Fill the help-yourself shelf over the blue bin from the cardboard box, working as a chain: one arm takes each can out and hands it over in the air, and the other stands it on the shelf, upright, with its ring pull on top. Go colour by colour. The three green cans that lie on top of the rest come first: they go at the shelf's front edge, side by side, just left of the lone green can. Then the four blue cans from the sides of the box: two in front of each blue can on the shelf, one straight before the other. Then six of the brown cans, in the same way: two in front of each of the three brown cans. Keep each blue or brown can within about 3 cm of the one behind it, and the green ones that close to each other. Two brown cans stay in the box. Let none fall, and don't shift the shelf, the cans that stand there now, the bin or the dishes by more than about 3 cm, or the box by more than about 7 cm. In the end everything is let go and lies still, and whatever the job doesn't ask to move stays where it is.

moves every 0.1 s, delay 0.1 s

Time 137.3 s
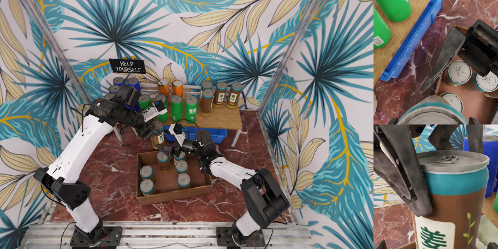C552 R472659355404501529529501596084 L472648358557577528545499411056

R484493513501504502500
R493495508501503501460
R498498505500502501460
R501499503500502501478
R501499502500501501488
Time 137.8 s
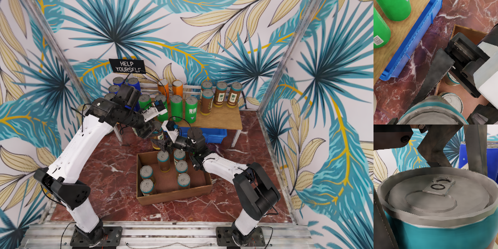C552 R466657358405499532532500595056 L472648358557577528545499411056

R501499502500501501488
R501499502500501501488
R501499502
hold
hold
hold
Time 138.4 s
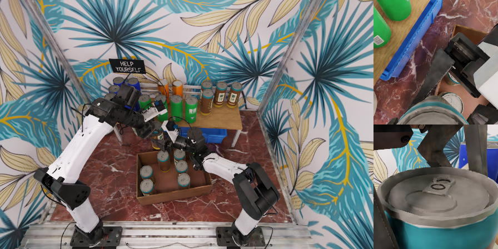C552 R466657358405499531531500595056 L472648358557577528545499411056

R501499501 L500500500500500500520
L500500500500500500520
R501499501 L500500500499500500515
R502493498
R502489496503499502490 L499501498
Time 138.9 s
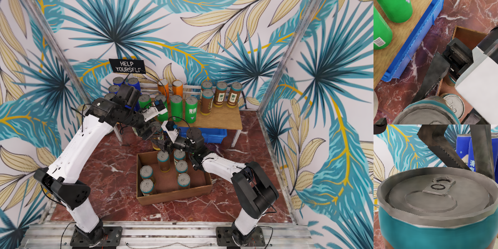C552 R466660359406502533533503594056 L472647359557577529545500411075

R501489496504499502490 L499501498
R501489496504499502490 L499502498
R502490497503499502490 L499502498
R502490497503499502490 L491498495
R501490497503499502490 L483494491
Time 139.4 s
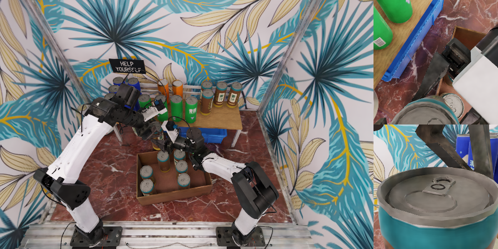C552 R466660359406501533533502594056 L472647358557577528545499411075

R501491496503499501490 L475489488
R501492496 L471484483
R511493500502502501490 L478486481502498499500
R521495504501504500490 L486492482503495499500
R543495512500510499490 L500512486502486499500
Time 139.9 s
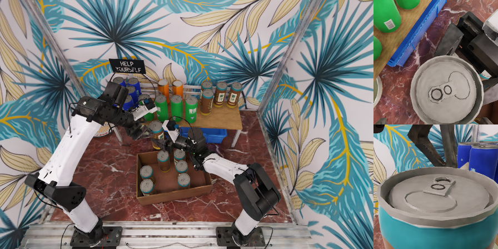C552 R469656358406499533533501594056 L462643354556577530549498413075

R560493519499515499490 L510529496502476499500
R572491522498519499490 L518540505503467499500
R575494523497519498490 L519539515506461499500
R574499523495519497490 L518534521509456498500
R574505523493519497490 L516531523510453497500
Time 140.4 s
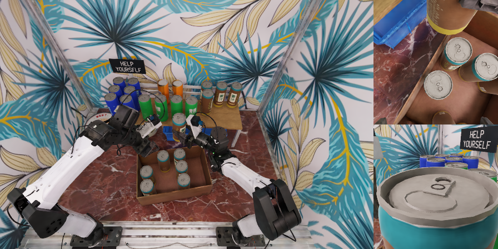C552 R497647366417493555555497583056 L469661347542581541572498430075

R573509523491518497490 L513532522511453496500
R573510522490518497490 L510534521511453495500
R573510524490518498490 L505536520510460496500
R572509525490518499490 L501539519508466497500
R567508535491518499490 L497536516507474498500
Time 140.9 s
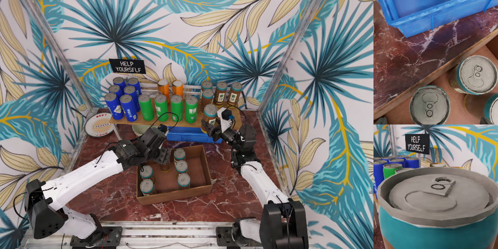C552 R527644374433495574574497567056 L476675348523578558593500464075

R562505545492518500490 L495531513507480498500
R545503559494516500490 L496519510506487499500
R532509570494515500490 L497511509505491500500
R515518573493513501490 L497505508505494501500
R505521571494511501490 L497505505504495502500
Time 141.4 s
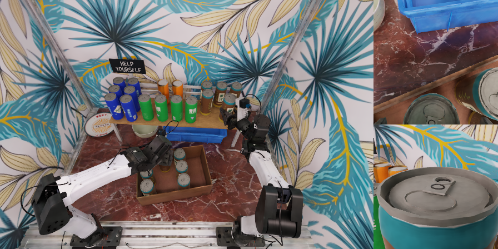C552 R546643392450498586586499550056 L475683351514576563598498480075

R498522557496508500490 L496506504503496502500
R497520544497506500490 L496507503503497503500
R500518533499505500490 L496507502502498503500
R500514529501504500490 L497506501501498503500
R501507523502503499490 L499502501
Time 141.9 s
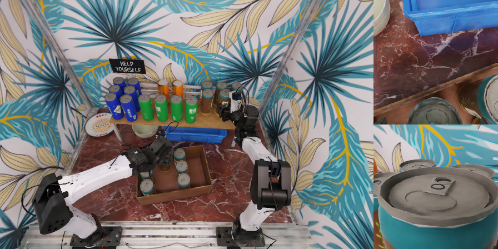C552 R545653408455504589589502545056 L475684352511575566599500483075

R500502517502503499490
R501497512502502499490
R501495511503502500490
R501496511
R501497511
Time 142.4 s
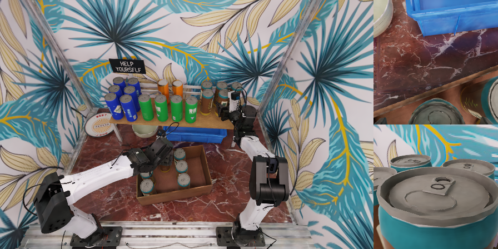C552 R545654411456503590590502544056 L474685352510574566599501484075

R500500509
R500503506
R500504503
R500502501
hold
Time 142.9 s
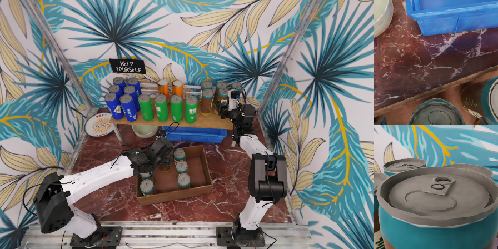C552 R545654413457502590590501543056 L474685352510574566599501484075

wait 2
R500506500 L503504503501501498500
R500513500 L507508505502501497500
R500519500 L507514505502501497500
R500525500 L504520503
R499525498 L501523500
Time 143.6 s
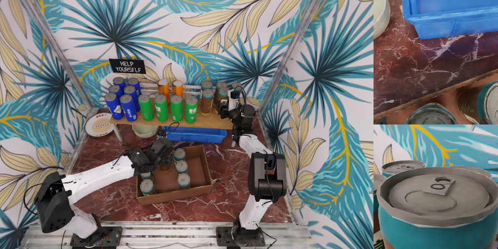C552 R545654414458500591591500542056 L476686353511573568599499484075

R500523497496500500490 L500521499499501500500
R499519496496500500490 L499519499
R499516496497500500490 L498518498498501501500
R500516496497500500490 L498514498
R500517496496500500490 L499510499
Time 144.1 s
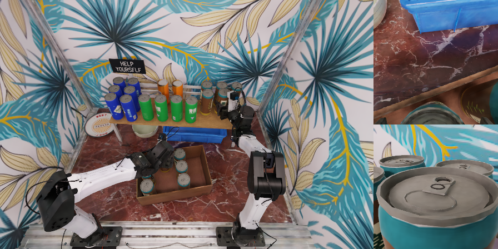C552 R545656415458499591591500542056 L475692353510573567599500484075

R500515497496500500514 L499508499
R500509498497500500513 L499508499
R500509499497500500510 L499508499
R500516499494500500500 L499508498
R500517499493500500500 L500507498
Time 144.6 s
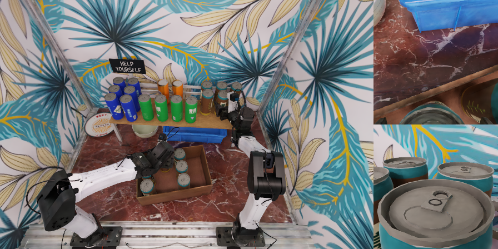C552 R545656414458497590591498542068 L475693352511574566599500484075

R500516499493500500500 L500504499
R500513500494500500500
R500510500496500500500
R503506493 L500500500500500501469
R506503487 L500499500500500501469
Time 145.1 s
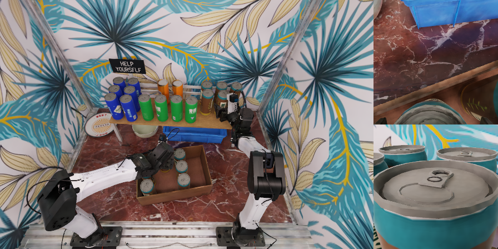C552 R545660414458501591591501542068 L475694352511574566599500484068

R511499475 L499500500500500501483
R515490466 L499500500500500500489
R521483459504499500500 L500477500500500500489
R522481456505497500500 L500455500500500501489
R515481450505493500500 L500456500
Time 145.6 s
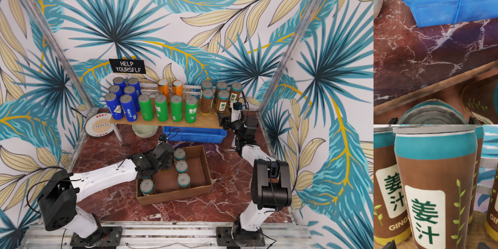C552 R551663400459506591591503541068 L475693351510577564599502483056

R507484444505489500500 L501461504503499498490
R487485443505484500500 L500474504504499497490
R471485445504480500500 L499481502504499498490
R455488454503477500517 L502478504505499496490
R446492461501476500517 L503477506506499495490
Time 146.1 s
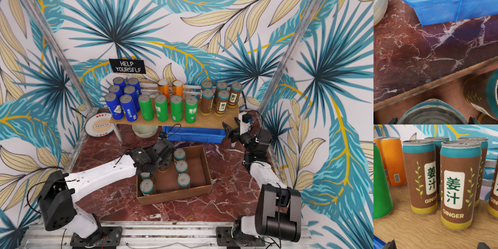C552 R551658381449502586586501551072 L474689351508578562598503483056

R439498467500476500509 L503467506506501495490
R439502470498478500500 L503458506506504495490
R441502472498480500500 L503439505505509496490
R443500473499481500500 L502429503503514497490
R444500474499481500500 L500425500502521498490
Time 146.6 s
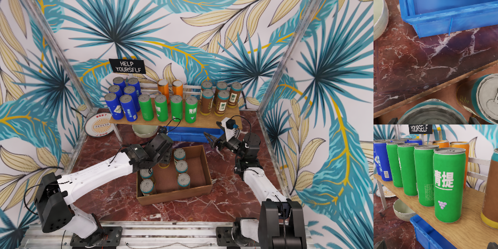C552 R526656368426501567567501574084 L476677352513576564598501478056

R444501474499481500500 L500427496501527499490
R444500474499481499500 L498438494500532500490
R444499475500482499500 L500446495500535501490
R448498479500483500500 L500465497499539501490
R452495484500485500500 L502481500498542501490
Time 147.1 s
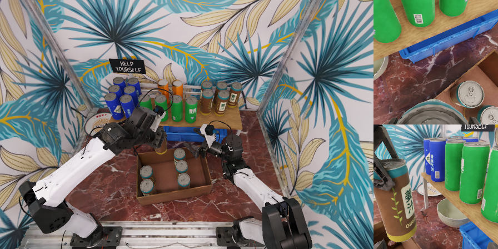C552 R503657355411502545545502589084 L474649355534573560587500451056

R464493491501489500500 L504500504497544502490
R472491495502492501500 L507509506497544501490
R485492501502496501500 L511507502498539499490
R492494504 L513501498499534496490
R496492505 L514495493500525494490
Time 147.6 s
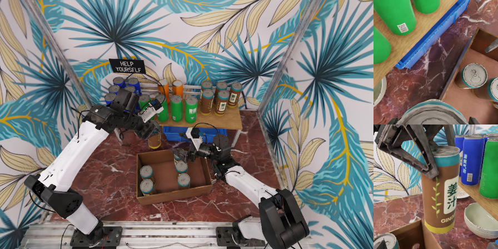C552 R490657349405503532532503595084 L468649360549577540561502421056

R497491505 L514494491500517493490
R497491505 L513495492499511494490
R497491505 L512496495499508494490
R498492504 L511495497499506494490
R499495503 L511496498499505494490
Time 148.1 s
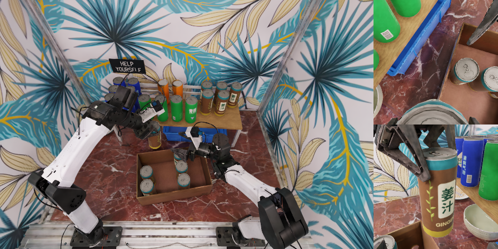C552 R490656350405502532532502595084 L470648359555577533549502413056

R499497501 L510496499499504494490
R500498501 L508497500499503496490
L506497501500502497490
L503497501
L501498500
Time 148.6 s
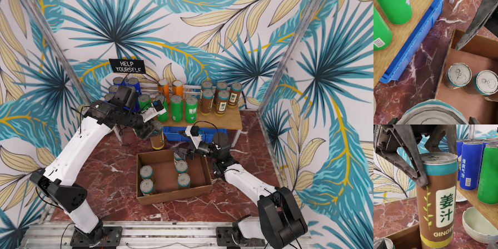C552 R490655351405501532532501595084 L472647358559575529546498411056

hold
hold
hold
hold
hold
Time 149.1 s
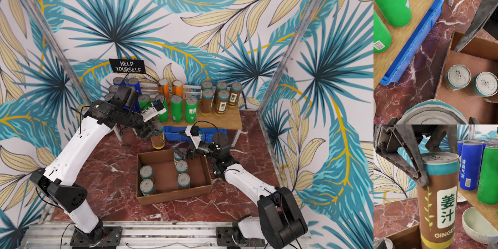C552 R490655351405501532532501595084 L472647358560574529545499411056

hold
R489503503
R479505506500500501500
R462506512500500502500
R453506516500501503500
R454500518500503503500
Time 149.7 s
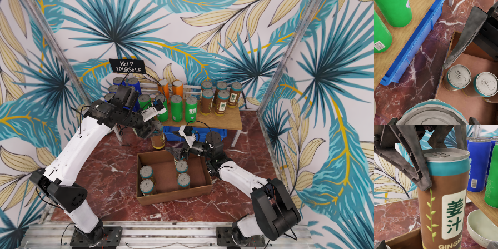C552 R481658352404501530530502596084 L472647358560574529545499411056

R461495518501504503500
R474492515501504503500
R483493512501504503500
R492497507500503502460
R497499504499502501460
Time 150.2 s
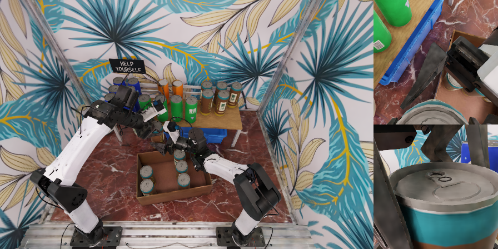C552 R467658357405499531531501595075 L472647358560574529545498411056

R499498502499501501478
R499498500499500501488
R499498500499500501488
R499498500499500501488
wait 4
L500500501500500500520
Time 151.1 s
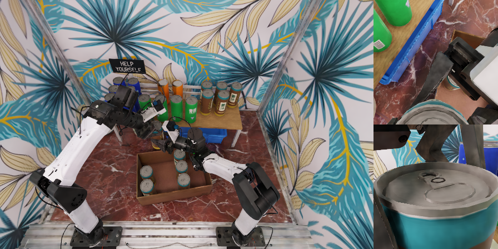C552 R467657358405499532532501595056 L472647358560574529545499411056

L500500501500500500520
L500502500499500500515
R501491499504501501490 L499508498496500501500
R501486498507500502490 L499512498495500502500
R501486497507500502490 L499512498495500502500
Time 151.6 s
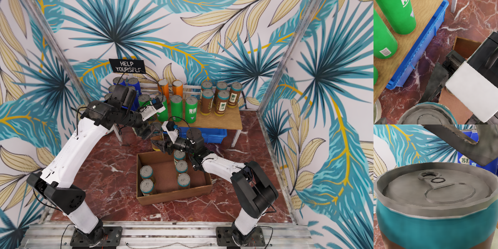C552 R466661359405502532532507594056 L472644359562572533545502411075

R501486497506500502490 L499512498495500502500
R501486497506500502490 L499512498495500502500
R502487498505500502490 L491507495495500502500
R502487498505500502490 L484502492496500502500
R502489498504500502490 L476496488
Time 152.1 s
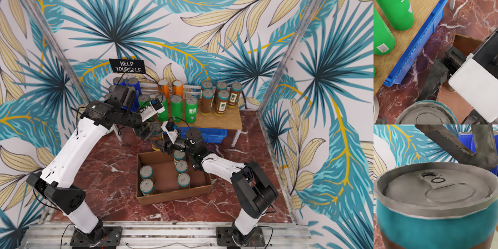C552 R466660358405501532532504595056 L471645358561573531546500411075

R502492499 L472489484
R512496502500502501490 L480488479501499500500
R522499505499505500490 L489489474503496499500
R545498509498509499490 L511502468503487499507
R565499515497514498490 L528514470503477500507
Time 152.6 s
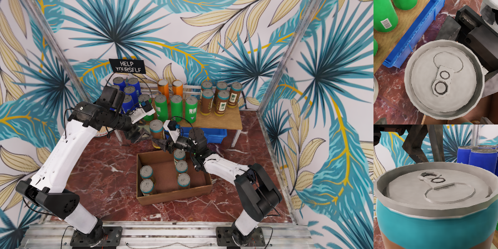C552 R469655358406497534534500594056 L463646352558575530550496413076

R577501518496516498490 L540521474504468500500
R579504518494517497490 L541521484506459499500
R576511516492515496490 L538520491508453497500
R574517516490515496490 L536519494509449496500
R574520516489514496490 L535518493510447495500
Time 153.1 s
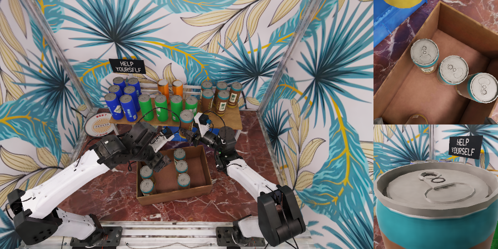C552 R502645366418491556557496582056 L482660332544580541570498429081

R574521516488514497490 L536521493510446496500
R574520516487514498490 L532528493509448497500
R574519516487514499490 L528526492509450496500
R573519518487513500490 L512522497510457496500
R574515520488513501490 L502521501510464496500
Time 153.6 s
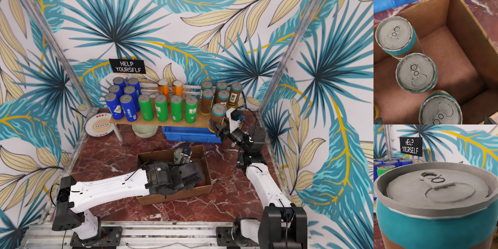C552 R538643374436494577577496564056 L502677322514579559597501476081

R570510530490513501490 L491519506509473498500
R567509540491514502490 L490517508509480499500
R552517555490513503490 L491508508508487500500
R540526564489513503490 L491503507508491502500
R523530569490511503490 L493500506507495503500
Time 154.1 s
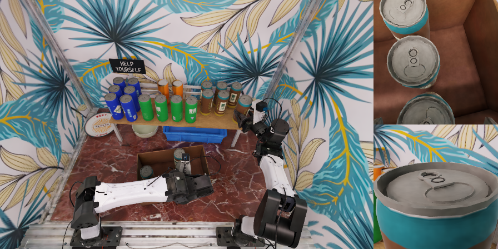C552 R561639386451495587587495549056 L502684322503578563600497498081

R511531570491511503490 L493499505507496503500
R503533557492508503490 L493499505507498504500
R502533545493506502490 L493499505506498504500
R505533533494505501490 L494499504506499504500
R505530528496504501490 L496498502504499503500
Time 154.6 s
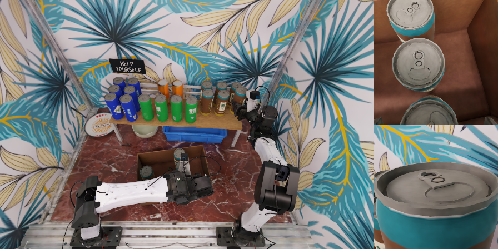C552 R562647407458500591591500542056 L501684323501576565600498501081

R505522521497503501490 L497500501503500503500
R504515514 L497500501
R502510510 L498500500
R502507508 L498501500
R502508508
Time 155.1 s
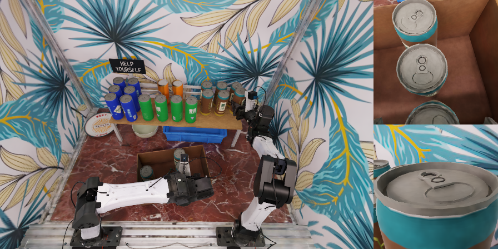C552 R564651411460501592592500540056 L501684324499573568600500501081

R502509508
R502510507
R501509505
R500506502
R500502501
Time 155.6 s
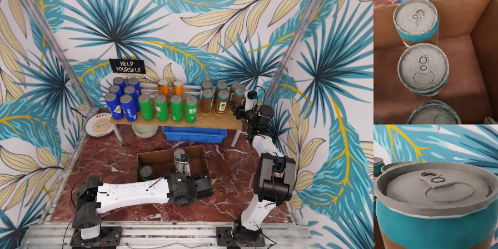C552 R564653413461502592592501539056 L500684324499573568600500501081

hold
hold
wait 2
R500502499
L503506500500500498500
L506512501500500496500
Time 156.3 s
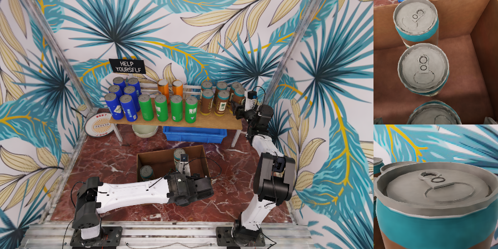C552 R564653413461502592592501539056 L500684324499573568600500501081

R500502499 L506515501500500496500
L508514501500500495500
R500502500 L507512501500500496500
L506513500500500497500
L504512500
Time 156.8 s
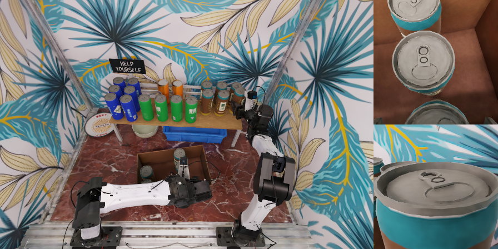C552 R564653413461502592592501539056 L500690323498574568600501501081

L503511500499500499500
R500510500 L503507500
R500518500 L505503500
R500524500 L505501500
R500530499 L505501500
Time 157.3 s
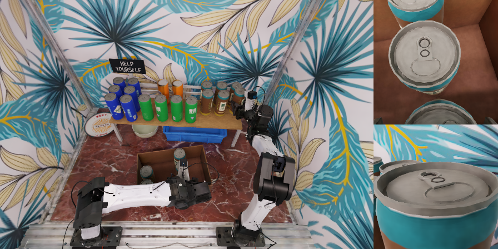C552 R564655413461502592592501539056 L499693323498574568600502501081

R500525499 L505501500
R500515499 L504501500
R499510498 L503501500500500498463
R499510498 L502500500500500499463
R499510498 L501500500500500499480
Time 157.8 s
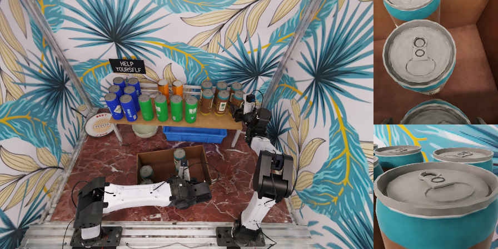C552 R564659413461502592592501539056 L500694323499574568600500501056

R499510498 L500500500500499500489
R499509499 L500500500500500500489
R499509499 L500500500500500500489
R500509500
R500509500
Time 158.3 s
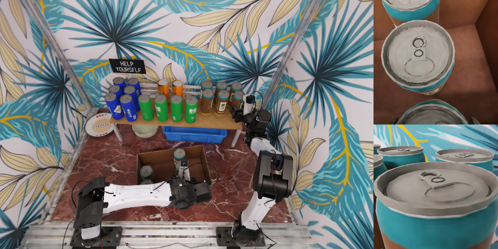C552 R564659413461500592592500539056 L500694323499574568600500501056

R500509500497500500514 L500478500
R500509500497500500513 L500455500
R500509500497500500510 L500456500
R500510501496500501500 L499461503503499498490
R504510490496500501500 L495476503503499499490
